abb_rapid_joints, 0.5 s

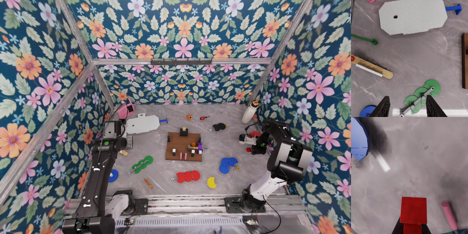R joints -25 98 72 -68 -3 -84, 264 -418 78, -7 7 -100, 86 -50 -10, 15. L joints 4 59 61 -56 2 2, 270 315 212, 57 1 -82, 1 -100 0, 45. Camera -119 62 883, 64 -1 -77, -1 -100 0
T_ROB_R: MoveAbsJ [-24.7,98.3,72.4,-67.7,-2.9,-83.9], vmax, fine, tool0;
T_ROB_R: g_MoveTo 14.9;
T_ROB_L: MoveAbsJ [4.1,58.7,60.6,-55.9,2.3,2.1], vmax, fine, tool0;
T_ROB_L: g_MoveTo 44.6;

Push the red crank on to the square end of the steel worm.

T_ROB_R: MoveAbsJ [-11.0,109.7,78.0,-79.5,-32.9,-87.0], vmax, fine, tool0;
T_ROB_R: g_MoveTo 0.0;
T_ROB_L: g_MoveTo 45.3;
